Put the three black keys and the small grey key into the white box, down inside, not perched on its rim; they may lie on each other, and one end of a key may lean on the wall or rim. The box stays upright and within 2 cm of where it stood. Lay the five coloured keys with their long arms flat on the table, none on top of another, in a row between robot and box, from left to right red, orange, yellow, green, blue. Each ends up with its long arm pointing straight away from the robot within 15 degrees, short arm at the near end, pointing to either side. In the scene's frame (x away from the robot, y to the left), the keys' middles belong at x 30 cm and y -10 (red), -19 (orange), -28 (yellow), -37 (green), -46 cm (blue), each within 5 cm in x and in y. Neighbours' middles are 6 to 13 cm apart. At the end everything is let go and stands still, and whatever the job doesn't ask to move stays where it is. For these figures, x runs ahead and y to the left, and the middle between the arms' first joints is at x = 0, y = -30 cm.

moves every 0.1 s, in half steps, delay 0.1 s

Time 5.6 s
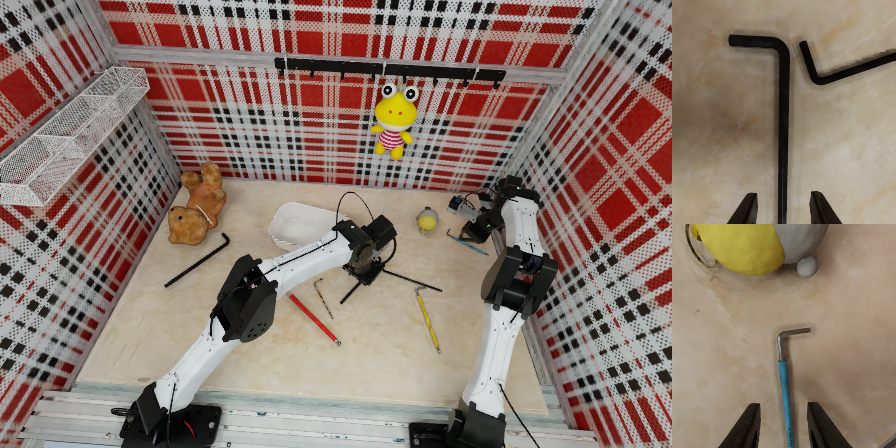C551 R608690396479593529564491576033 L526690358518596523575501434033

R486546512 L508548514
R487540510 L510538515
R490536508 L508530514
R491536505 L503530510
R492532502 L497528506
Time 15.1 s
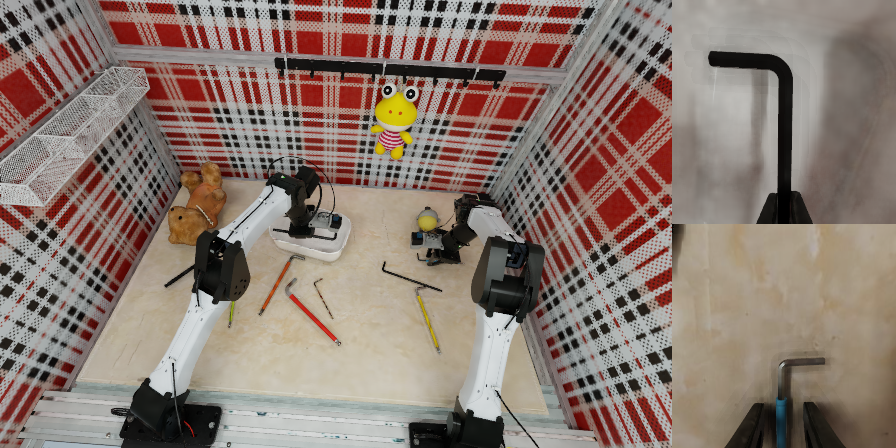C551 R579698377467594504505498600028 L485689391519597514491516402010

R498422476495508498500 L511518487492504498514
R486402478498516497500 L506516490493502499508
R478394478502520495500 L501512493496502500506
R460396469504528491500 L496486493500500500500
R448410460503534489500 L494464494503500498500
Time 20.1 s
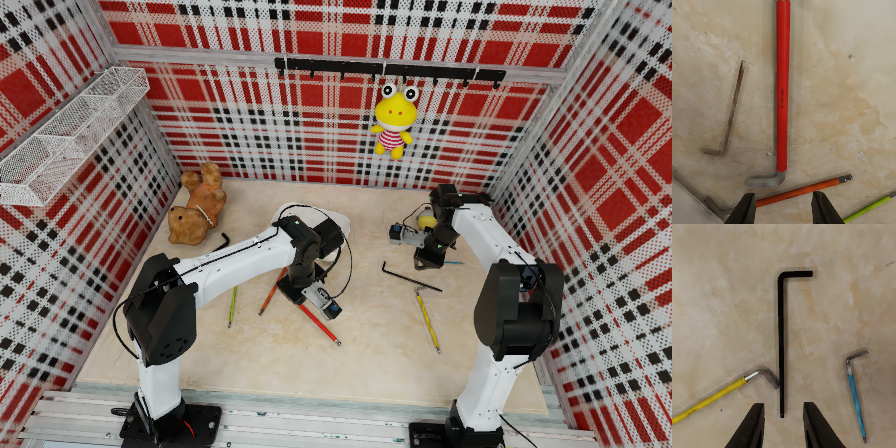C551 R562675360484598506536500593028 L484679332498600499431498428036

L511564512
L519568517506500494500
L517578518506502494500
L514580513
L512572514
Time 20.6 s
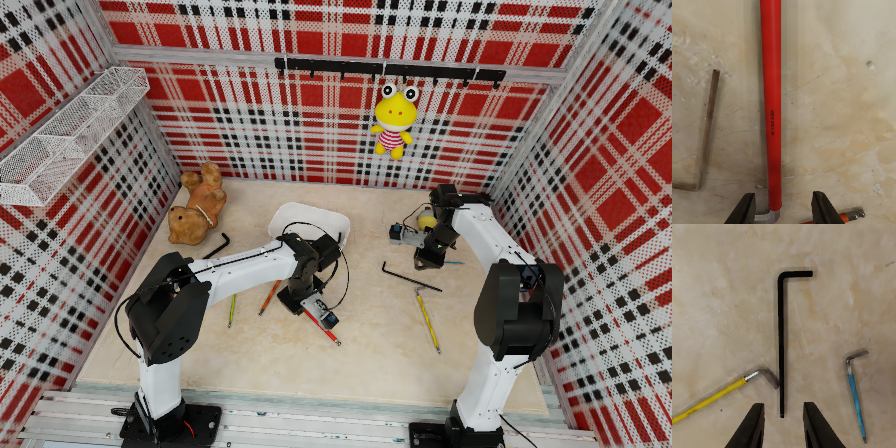C551 R562675360484598506536500593028 L484690332498600500430499428036

L516550516
L515538515
L510532510
L507530508
L503528505
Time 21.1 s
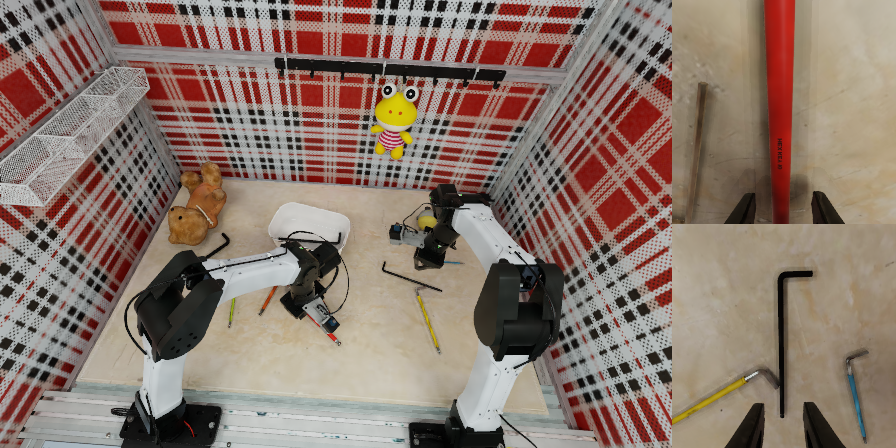C551 R562675360484598506536500593028 L485696333500600501430501429036

L505524504
L504522503498500501494
L502522503497500502494
L501522502497498502493
L501520502
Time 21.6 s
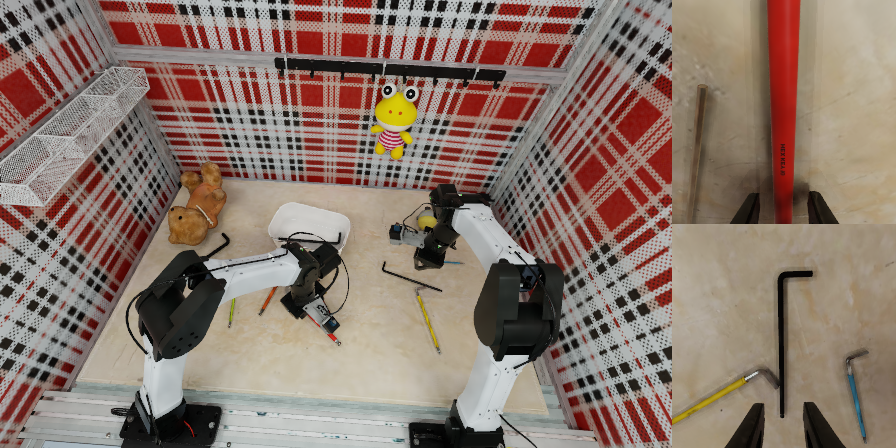C551 R562675360484598506536500593028 L485697333500600501430501429030

L504514503498498501487
L505506504500500500489
L503506501500500500486
L501506502500500500492
L501504502500498500486
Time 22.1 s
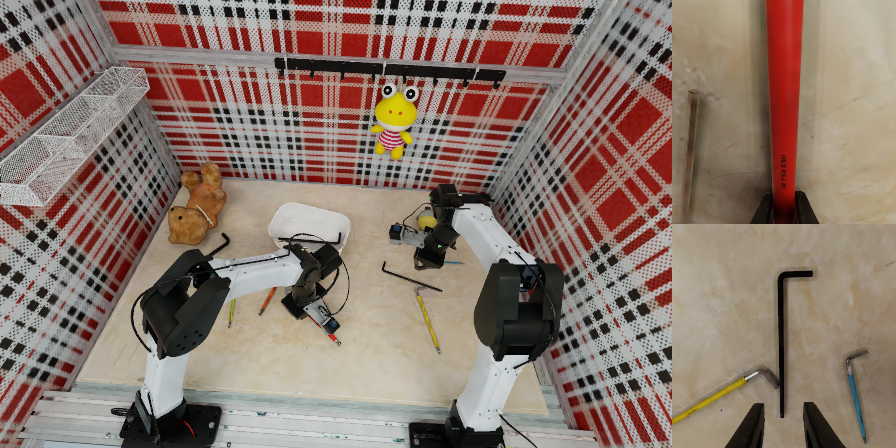C551 R562675360484598506536500593028 L485699334500600501430500429013

L501502502500500500488
L500480500500500500488
L500460500500500500488
L500422500
L500384500
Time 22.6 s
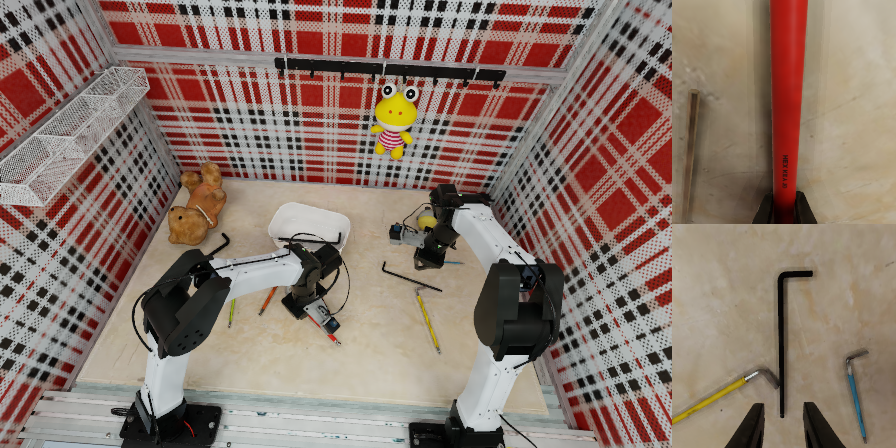C551 R562675360484598506536500593028 L485698334499600500430499429012

L500396500
L495420496
L490442490
L491450491
L498452497504500495490
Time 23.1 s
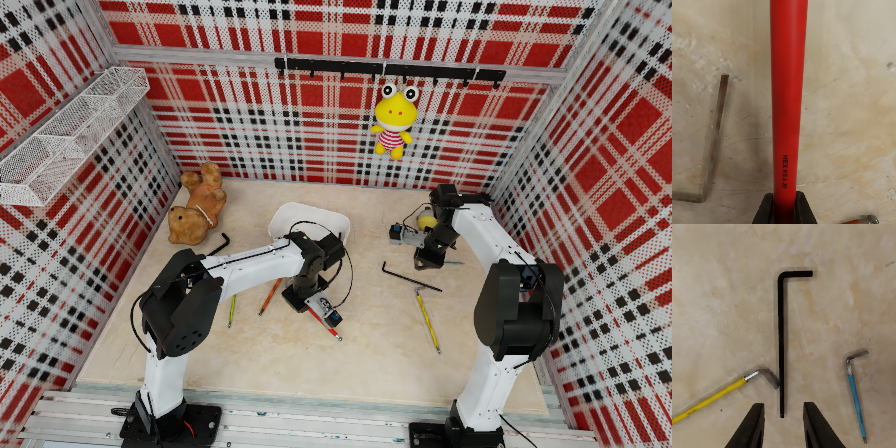C551 R562675360484598506536500593028 L486690334497600498430496429012

L500452500505500493490
L504454503507500492490
L505462504505500493490
L505480504
hold
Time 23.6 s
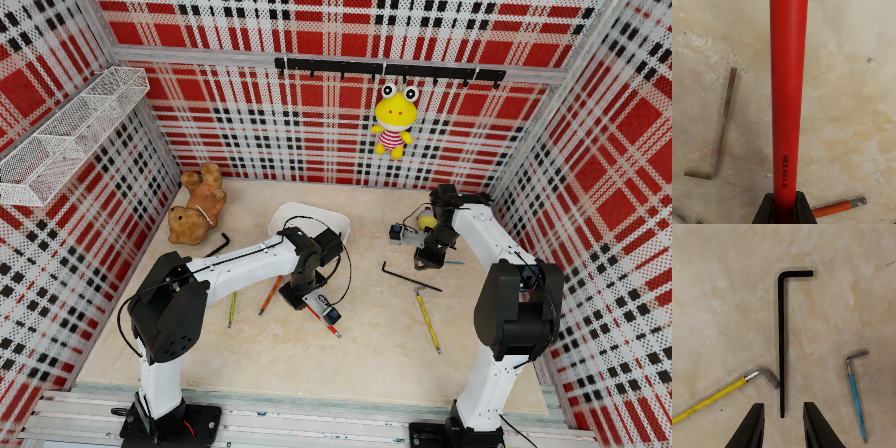C551 R562675360484598506536500593028 L486684334499600501430500429012

L499508498
L499508498
L499508498
L499508498
L499508498
L499508498
L499508498
L499508498
L499508498
R497530502 L499508498498470501490
R494560501 L499508498498440501490
R491584505 L499506498498414501490
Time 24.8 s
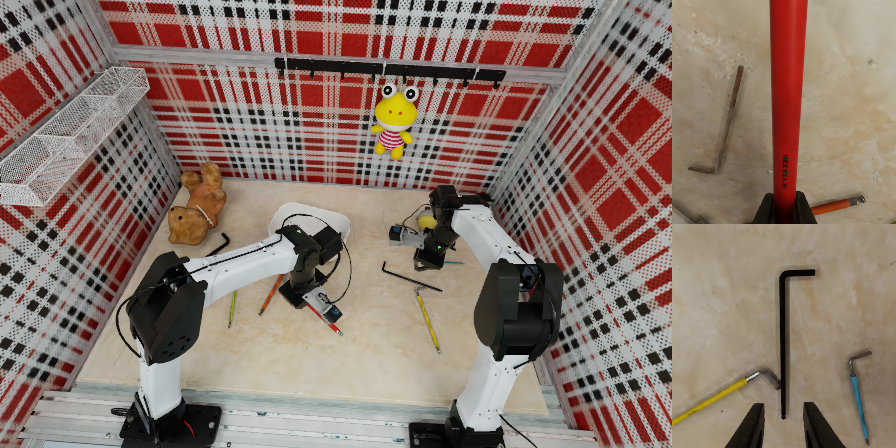C551 R562677359484599505536501593028 L486683334500600500434500425012

R492562514 L500506500500428500490
R490558524509502500500 L500506500498404501490
R489560529512502500500 L500506500498380501490
R489546525510502501500 L500504500500400500490
R488540520507500501500 L500504500500388500490
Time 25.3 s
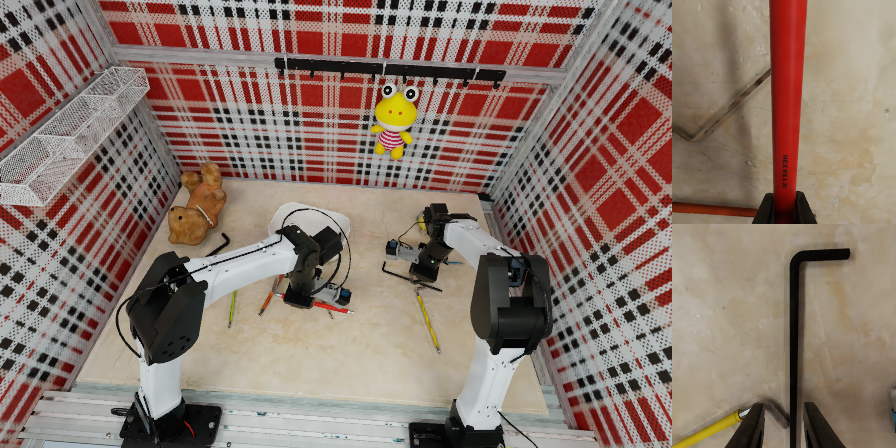C551 R562692358484599502537504593028 L486684334500600500483500402012

R488528523509500500500 L500504500498372501490
R487520521510500501500 L501504502500350500490
R488520516507500501500 L501504502500338500490
R489516513 L472506507500366500490
R488512511 L442510511500396500490
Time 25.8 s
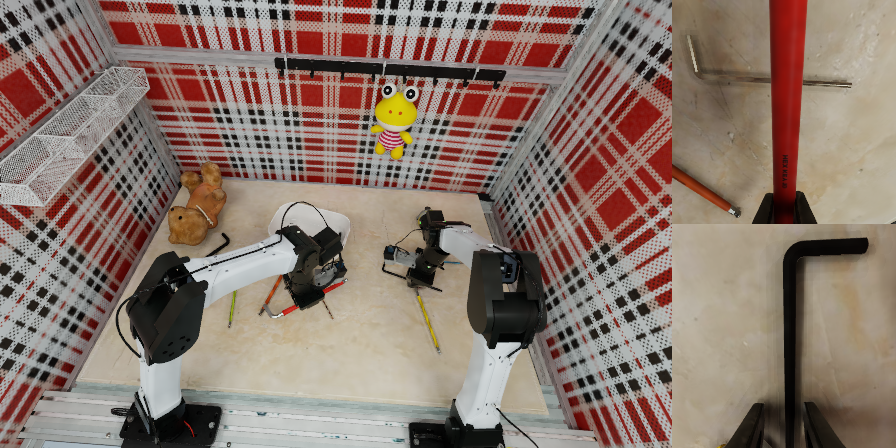C551 R562698359484599503537503593028 L486684333500600499558499418012

R487512510 L442506511503434501490
R489512509 L438490521508448498490
R489512509 L441480526513456495490
R490512510 L454480521513468495490
R489514509 L442486523511466499490
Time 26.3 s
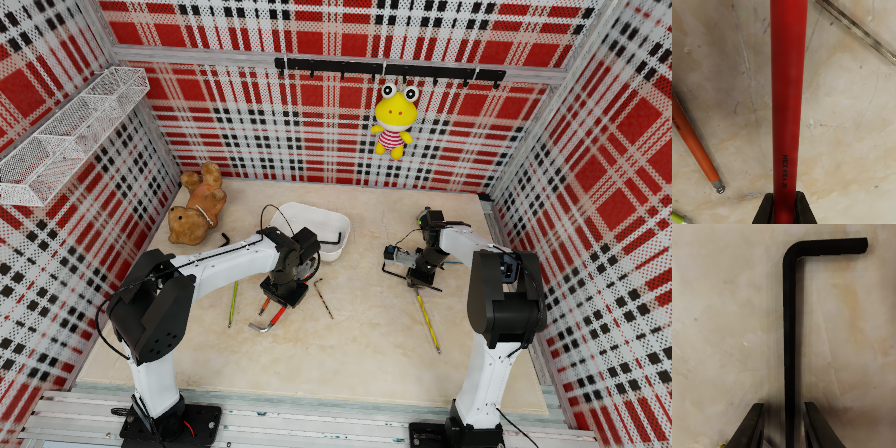C551 R562698359484599503537503593028 L472688334498600494587499450012

R489514509 L437490523511466499490
R489514509 L447490520511472499490
R490514510504500500493 L438490521512468500490
R490514510504500500493 L436490524512466500490
R488514507 L447492520512472500490
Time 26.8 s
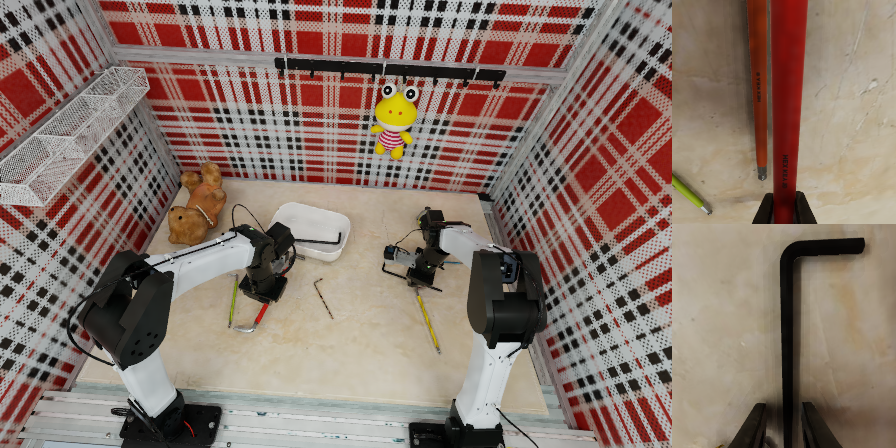C551 R562698359484599504537502593024 L460689336499600494595499469012

R487514505503500501489 L447508520510474501490
R486514503501500502489 L454524521512476500490
R486514503501500502489 L466534517510482501490
R489512501501500502495 L478534519512488500490
R491510500501500502493 L496524521512494500490
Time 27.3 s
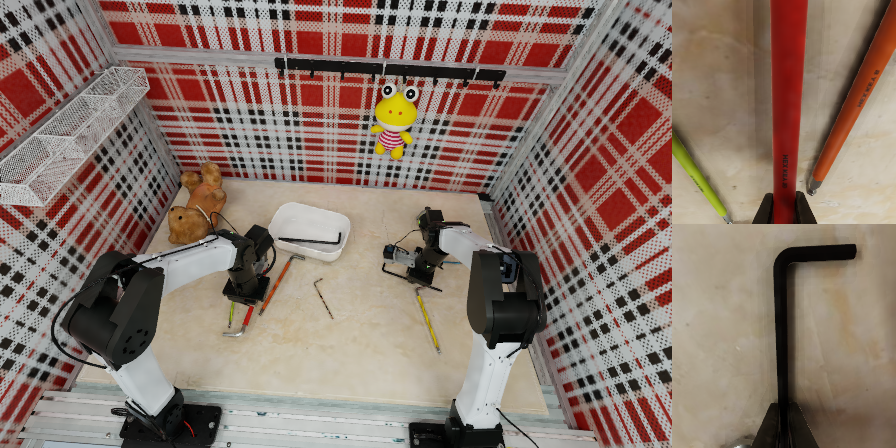C551 R562698360484599505537501593007 L450694336500600494599499485012

R492508502501500502495 L502520520512498500490
R492488502 L500516516508498502490
R492468502 L498516513506498503490
R492440502 L498512508505498504490
R493410504 L497510506503498505490
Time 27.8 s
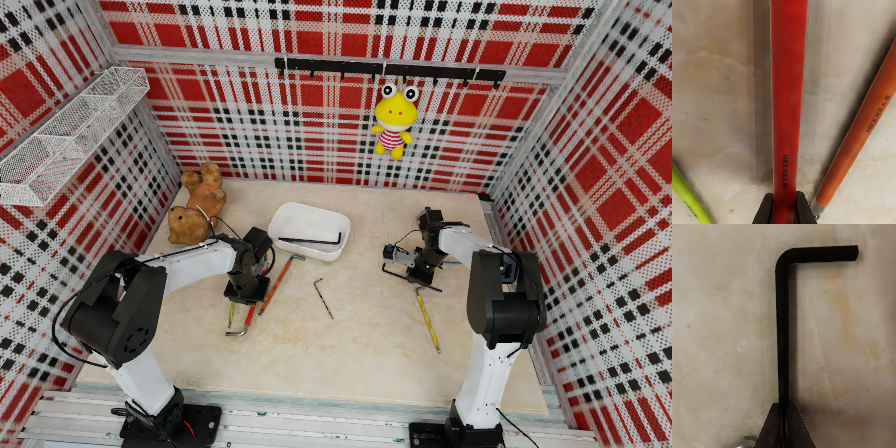C551 R562698360484599505537501593005 L450697338502600498599498486012

R494400506 L496506505503498505490
R495382507 L496506505503498505507
R497370502 L496506505
R496372500505500502496 L496506505
R496396497505500502496 L495506503503500505514
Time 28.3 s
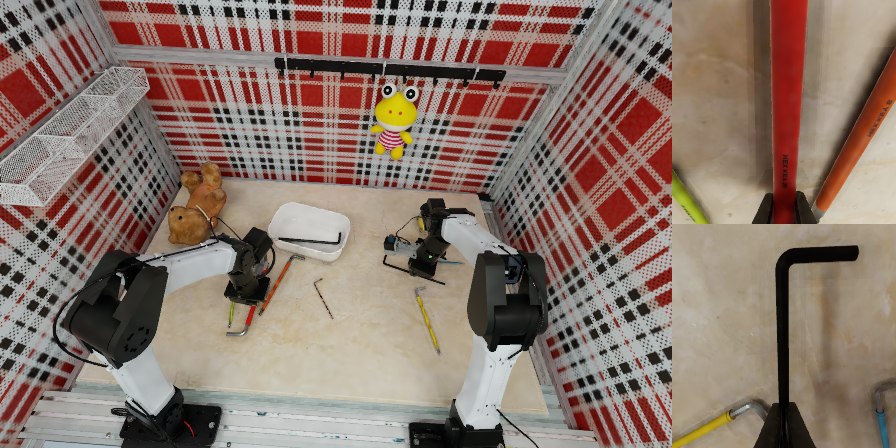C551 R561687361484599503537503593005 L450697338502600498599498486012

R496426493 L495504503502500503508
R497448490 L495500503502500503518
R495452496505500502496 L496498500499500503512
R497452502510500501496 L496480497499500503508
R496452505510500501496 L496460497
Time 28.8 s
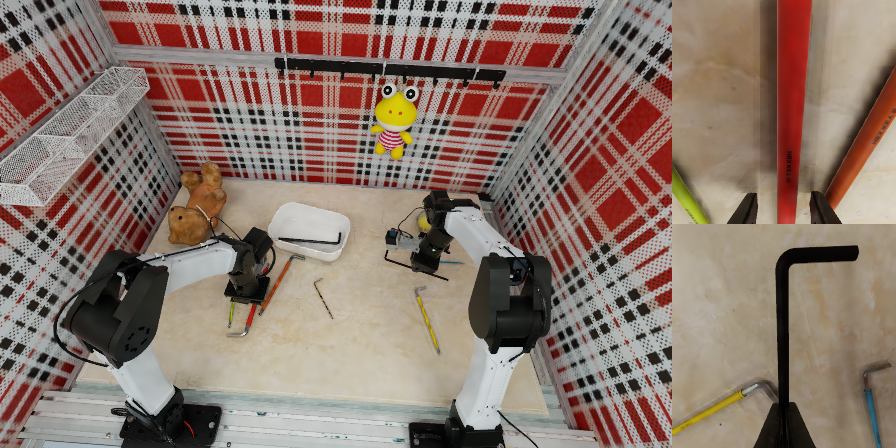C551 R561682360485599501537505593005 L450698339501600499599499487034

R497454506510500501496 L488434507496498500500
R497464506508500502496 L482410521497494499500
R497482504 L483412523496494497500
R499500498 L464428527490490499500
R499506498 L454446523483488498500
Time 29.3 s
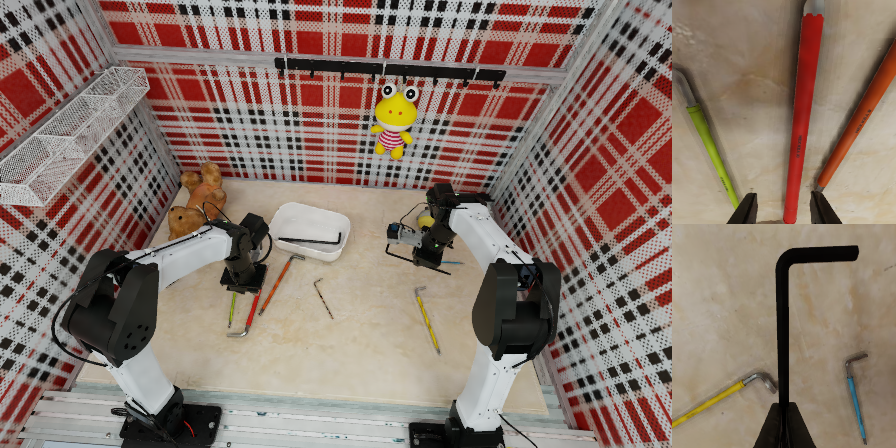C551 R561675361484599506537500593005 L448688343500600498600500491034

R498506501 L450460525481488499500
R498506501 L466480510481492499500
R500506500 L477486499481496499500
R500506500 L479484500483498498500
R500506500 L483482510485496497500
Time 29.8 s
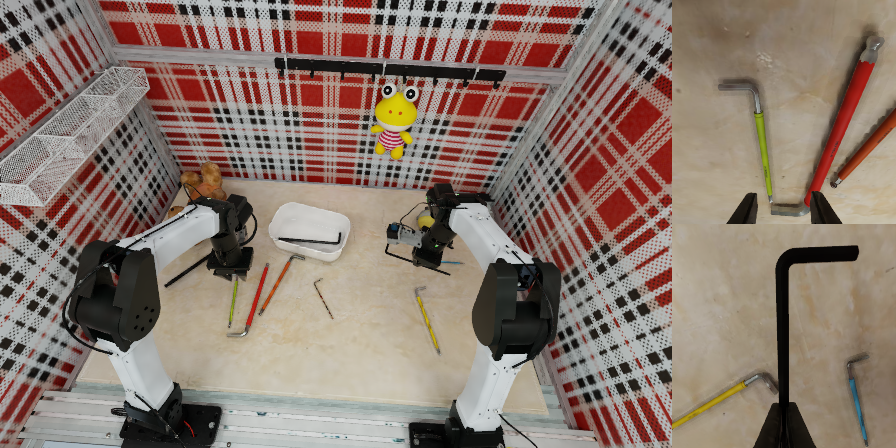C551 R561675361484598506537500593005 L439683350499600491600501500034

R500506500 L479482512486496496500
R500506500 L484486504486498496500
R502506499 L488488500489498497500
R500506500 L490488499489498497500
R500506500 L490486503491498496500
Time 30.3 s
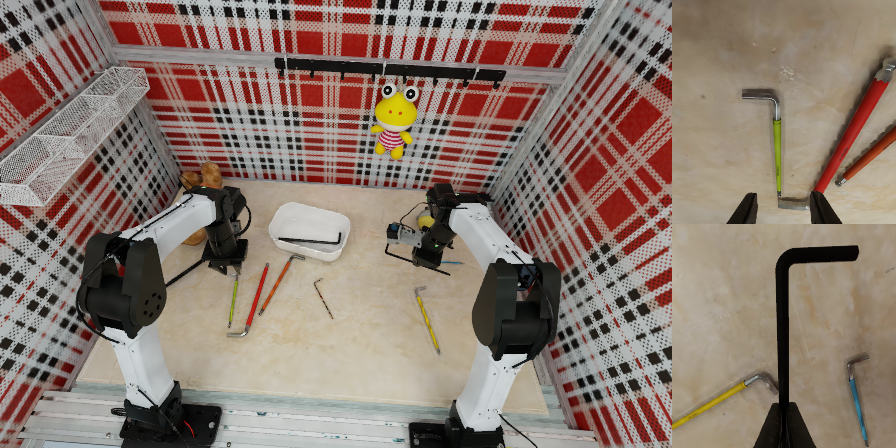C551 R561675361483598506537500593005 L435681353499599486600502505034

R502506499 L490486506491498496500
R502504499 L494488501491500496500
R502504499 L497492495493502495500
L500492491494502497500
L502494492494502497500
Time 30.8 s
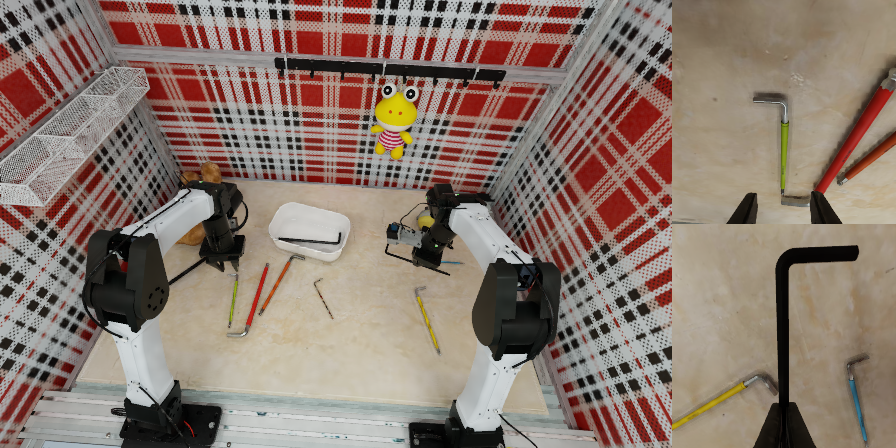C551 R561675361483598506537500593005 L434680355499599484600502507034

L501492493495502496500
L502494495495502496500
L503494496
L502496499
hold
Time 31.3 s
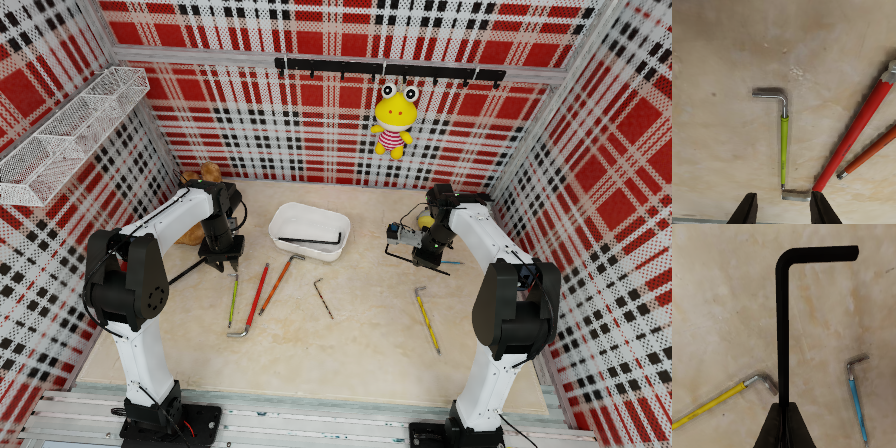C551 R561675361483598506537500593005 L434679354501598482600500506034

hold
hold
hold
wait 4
R472496511505494502496 L499524498
R444494522509488504496 L500546496
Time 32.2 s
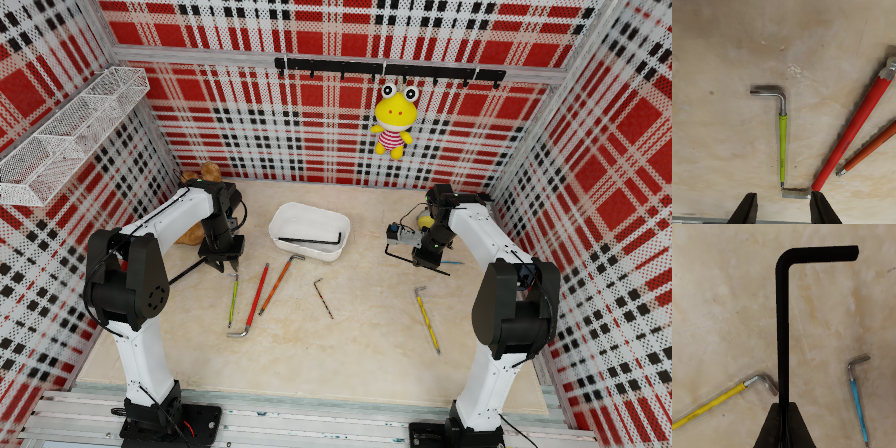C551 R560675361483598506537501593005 L434679354501598482600500505034

R420490533514484508496 L500570491
R429488533514488508496 L500560491
R429478542517488509496 L500552500
R429474546521490509496 L502546503
R419472552522486511496 L500550500
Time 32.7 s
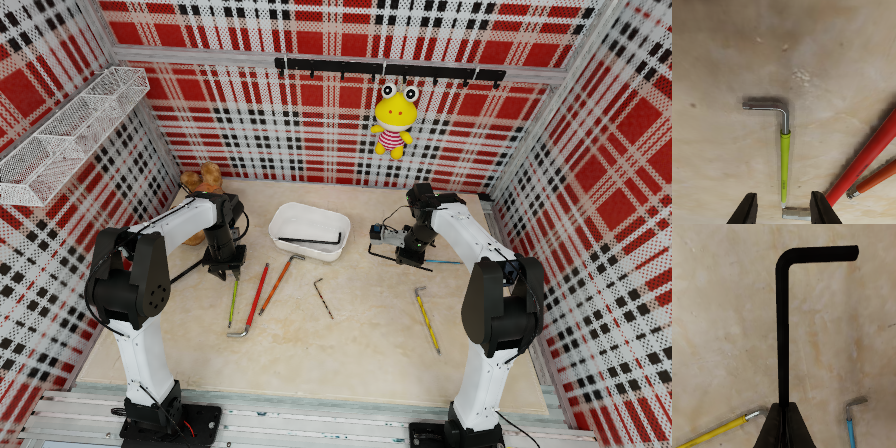C551 R548676364480598508528498596005 L434688352501598480600500505034

R428476540518488508496 L501542497
R427476541519488510496 L501536497
R426476543519490510496 L500532500
R415472549522488511496 L501532497
R429474544519490510496 L500528496
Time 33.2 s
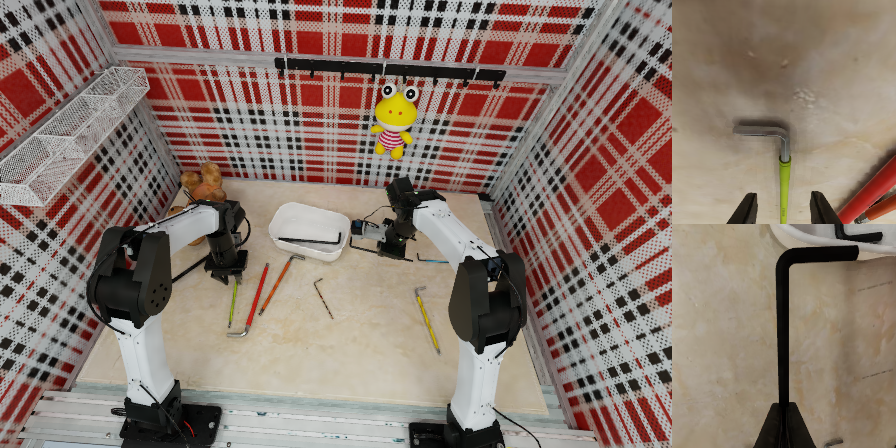C551 R535675369475596513519491598005 L434694352501598482600500505034

R426474543521488509496 L500524496
R424472544521488509496 L500522496
R412470551524486510496 L500522496
R428472543521488509496 L501520493
R427472541521488509496 L501518493
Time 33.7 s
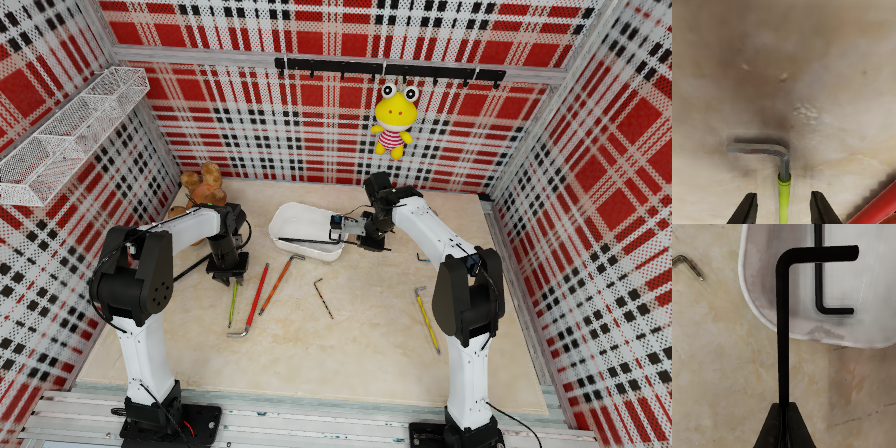C551 R520674375470594519510483598005 L434697352501598482600500505034

R426472543522488511496 L501516493
R412468551526486510496 L500516491
R425470542524488510496 L500516491
R421470539523488508496 L500514491498500501494
R421468544525488509496 L500514491498500501494
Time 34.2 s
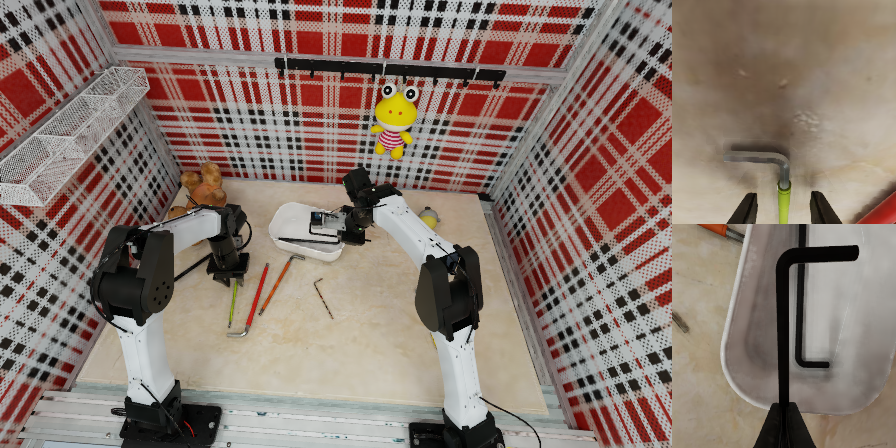C551 R507673380465591524503476597005 L434698352501598483600500505033

R417466548525486509496 L500512491
R415470545526486506496 L500512491
R417472544526486506496 L501510493
R429490537521488504496 L500506496500500500493
R441506533516490500496 L500506496500500500493
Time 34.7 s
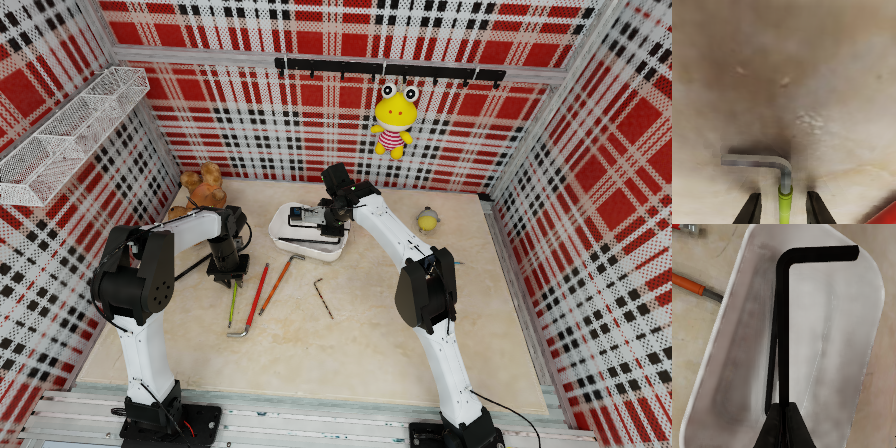C551 R491671387458586530496465594005 L434699352501598482600500505027

R463530525510494497496 L503508496500500500486
R479544516506496494496 L503508496500500500489
R491554509501498493496 L503508496500500500488
R492556511502500495496 L501506497500500500493
R492558514502500495496 L501504497500500500491
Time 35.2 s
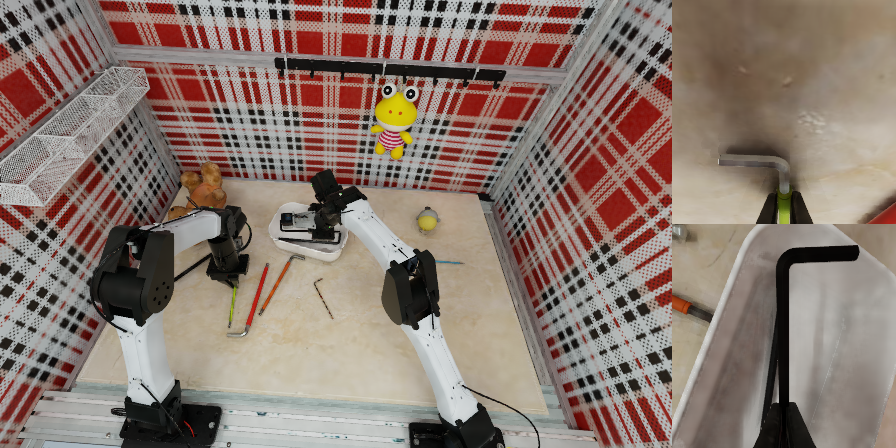C551 R486680389459587528492466593005 L434699352501598482600500505008

R492554514502500495496 L501502497500500500492
R490536515503500496496 L501476497500500500493
R490518515504500495496 L500448496
R488496516506500499496 L500418496
R491498509 L502390499
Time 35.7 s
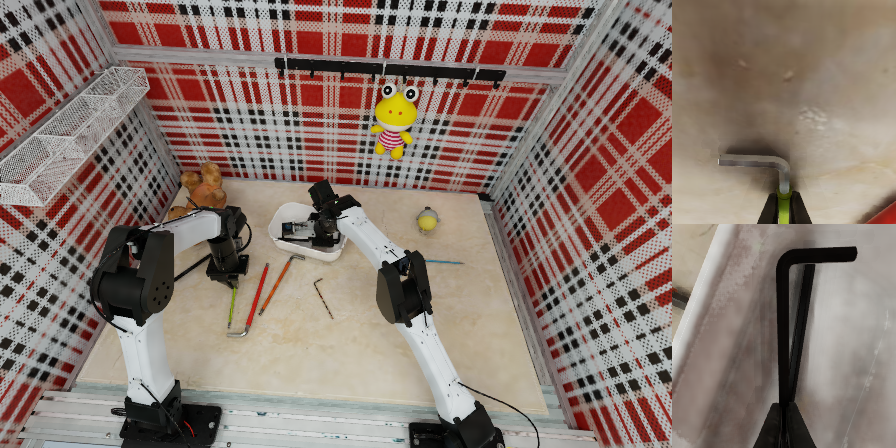C551 R486690390462589525490469595005 L434698351501598480600500505007

R493498504 L503370505
R495498503 L503390501
R495500503 L500422491
R493500504 L498452485
R493500504503500498508 L499464489
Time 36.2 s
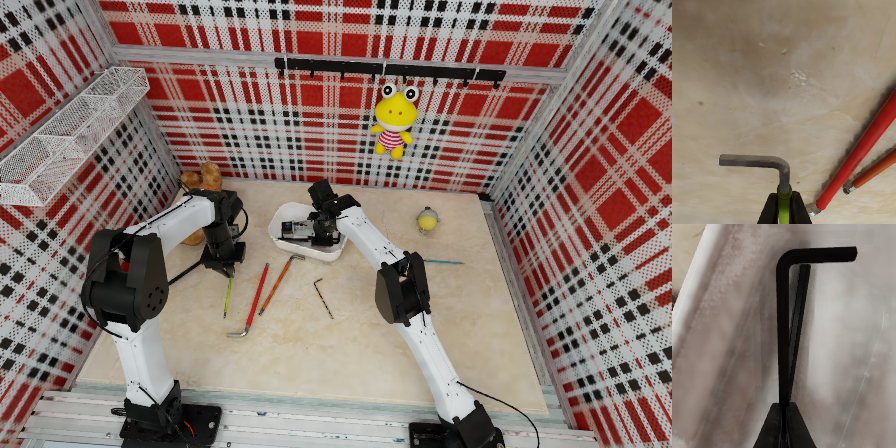C551 R486690391462589525490469595005 L434685352501598482600500505007

R495500503 L501466497
R495498503504500500514 L502466499
R497498502503500501509 L502468503
R497496504503500501514 L502474503
R500488504503500501508 L502484503
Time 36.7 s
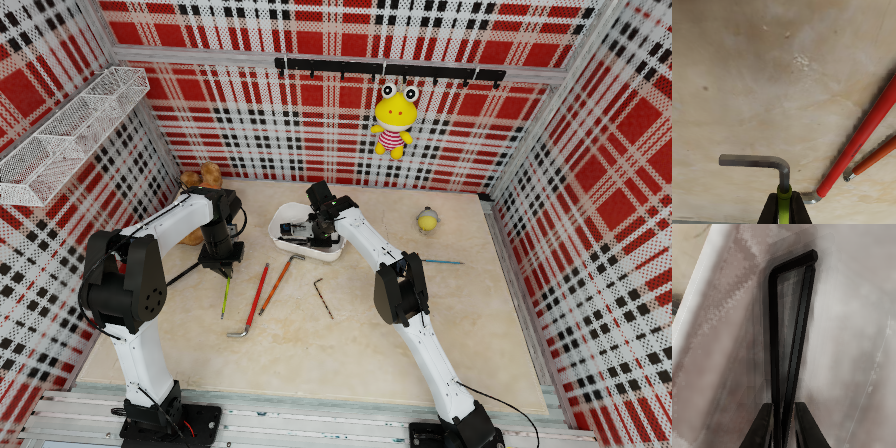C551 R485691390462589525490469594018 L434682351501598481600500505007

R504466503504500503505
R509444500506500503500
R517418493507500505500 L501504502
R522392486509500504500 L499504503
R524368489513500507500 L499504503
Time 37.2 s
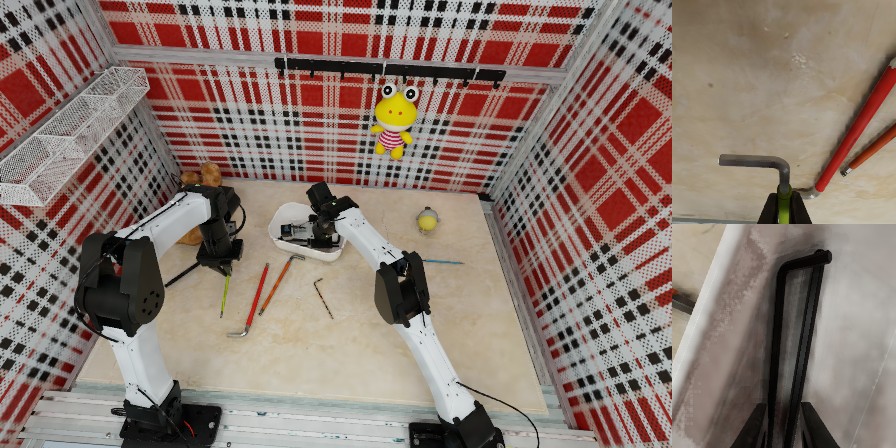C551 R486691389463590524489470595024 L434680351501598482600500505007

R528374484513500507500 L501504502
R534402474507502505500 L501504502
R537434468 L501504502
R530448476504500503500 L501504502
R524452486504500503500 L501504502
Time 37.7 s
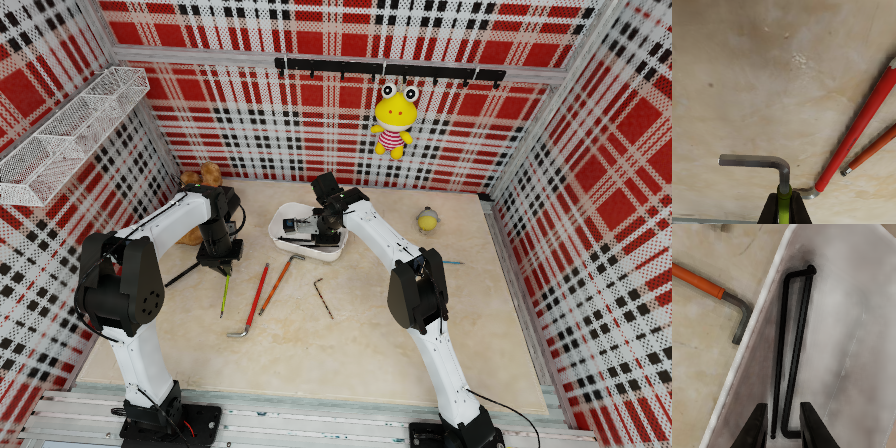C551 R490678383463589525489469594024 L434680351501598482600500506007

R519448494506502503500 L499504503
R521448493507502505500 L499504503
R524448489505502504500 L501504502
R523446492507502505500 L501504502
R520446496507502505500 L501504502
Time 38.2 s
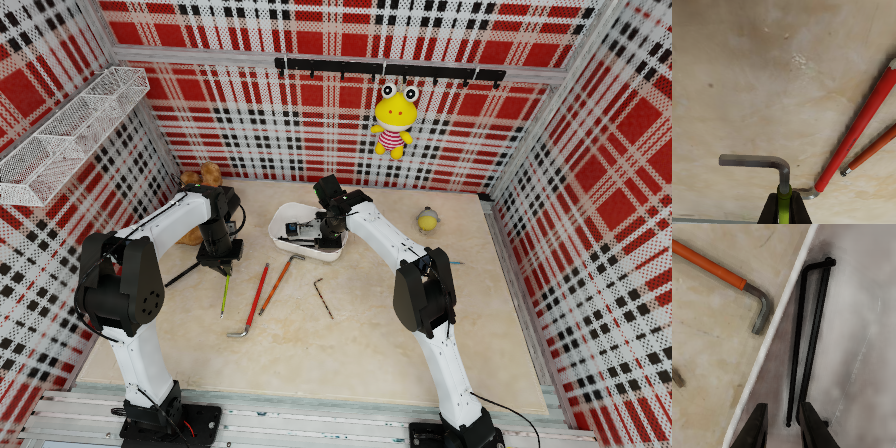C551 R492677379464590523488471595024 L434680351501598482600500506007

R520452496507502505500
R516454500507502505500
R514456504507502505500
R512454505507502505500
R512454505507502505500
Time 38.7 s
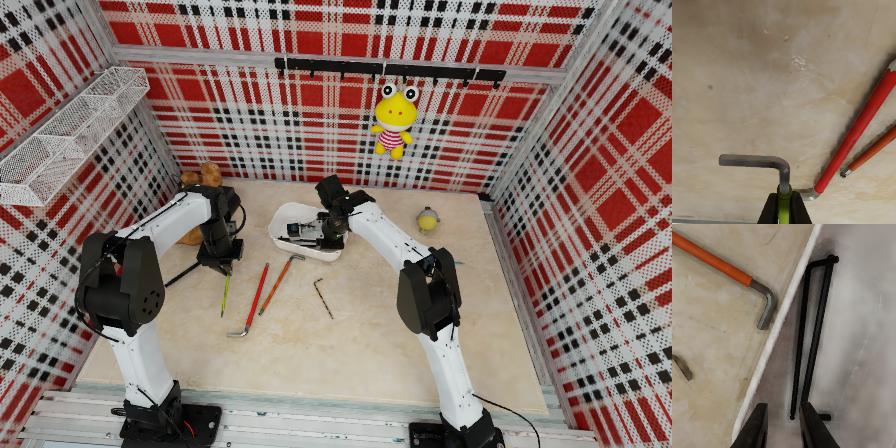C551 R493677378464590523488471595024 L434680351501598482600500506007

R512454505507502505500
R509460504507500505500
R505474502
R502492499
R499508498
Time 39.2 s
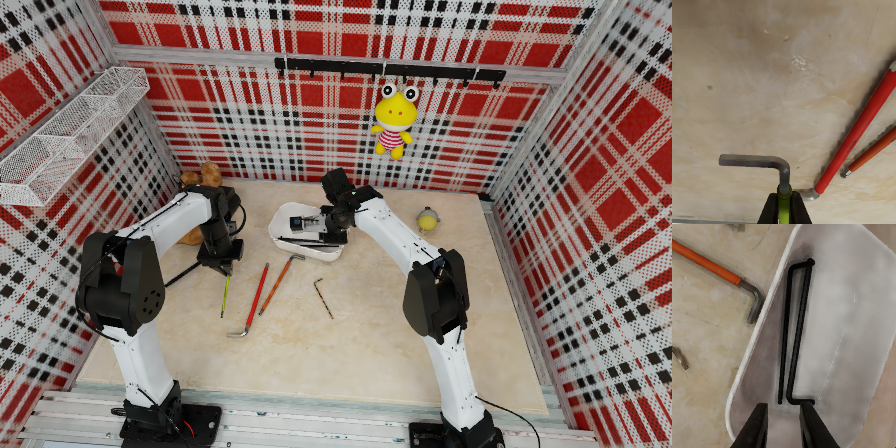C551 R495670379462588528490467594024 L434680351501598482600500506007

R496512497
R497510499
R497508499
R498508501
R498508501
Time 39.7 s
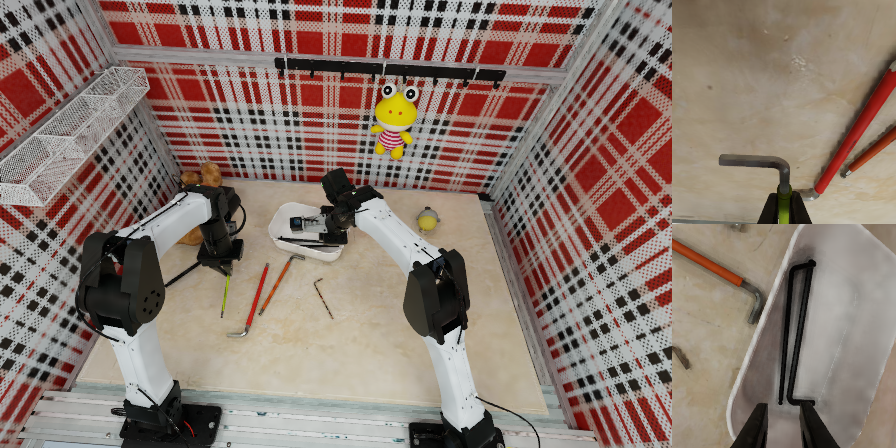C551 R495670379462588527489467594024 L434680351501598482600500506007

R498506501
R498506501
R498506501
R530508500492510498507 L499500498500530496493
R559512499486518496507 L500500500500562491493
R588516497481526495505 L500500500499586487493
R574510493482522496500 L499500498500572488493
R574494489485522497500 L498500497500578488493
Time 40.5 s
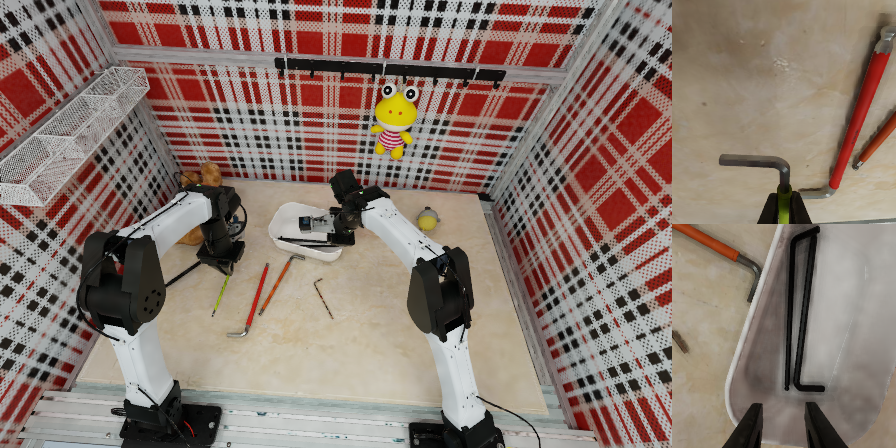C551 R505675380466591523497474597031 L434681352501598483597495477007

R571482488486524499500 L499498494499588487493
R581482480483526498500 L500498496500600484493
R561480482487520498500 L497498495500578488493
R571482484486522496500 L497498495500582488493
R575484483485524494500 L499498494499590487493
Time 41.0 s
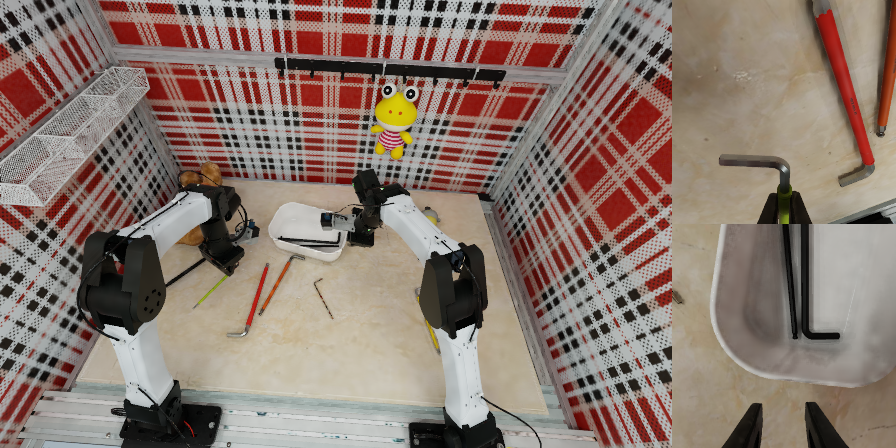C551 R517676380470593521509481598031 L434681352501599483578489438007

R588486481483528494500 L500498496500602484493
R567484481485522494500 L497498495500578488493
R573484480487524493500 L497498495500582488493
R578484480486526492500 L497498495499590487493
R591486479485530490500 L500498496500602484493
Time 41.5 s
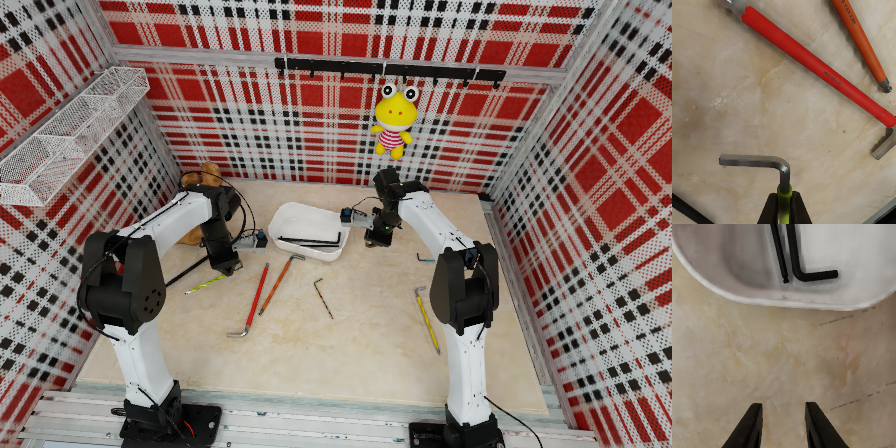C551 R531677380475595517522489597031 L434681352501599483538484409007

R570484482489524492500 L498498497500578488493
R577484482488526491500 L500498496500582488493
R581484480487526489500 L497498495499590487493
R591486479484530488500 L498498497500602484493
R570484482488522491500 L497498495500580488493
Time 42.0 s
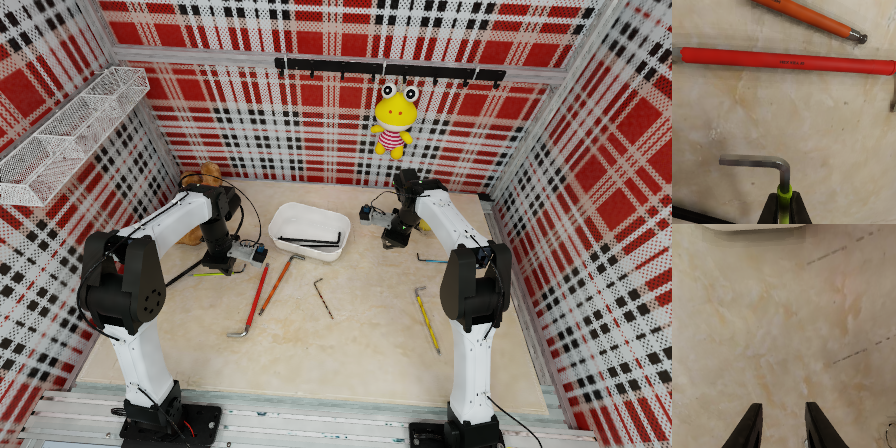C551 R545678379480597513537495593031 L434681352501599484487484402007

R575484486490524490500 L524500486502562492493
R577486487489526488500 L549502477506548494493
R589490487488530486500 L569502468509544495493
R568492487489524488500 L552498471507532496493
R575500486486524487500 L551486476510528494493
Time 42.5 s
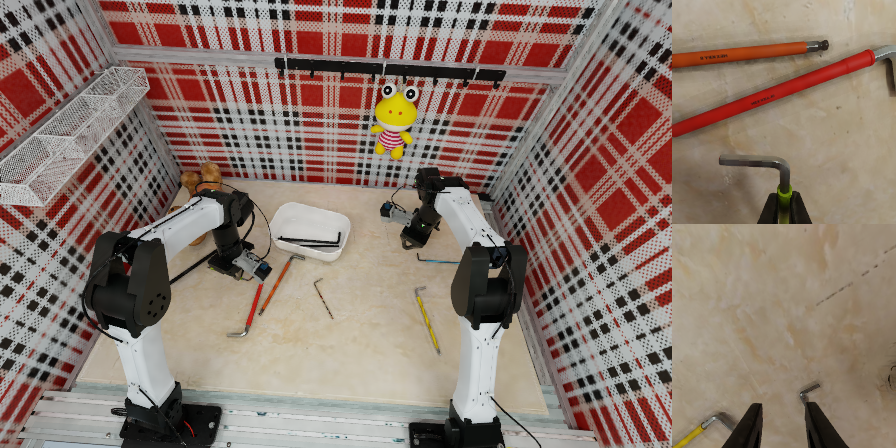C551 R560677379486598511551498586031 L441683349499599484452486413007

R578508484483526486500 L555484479513526495493
R589512483481530486500 L566488470513530495493
R570514482482524487500 L553488473510524494493
R575514479482526487500 L550490475510524494493
R578514480482526487500 L551490476511526496493
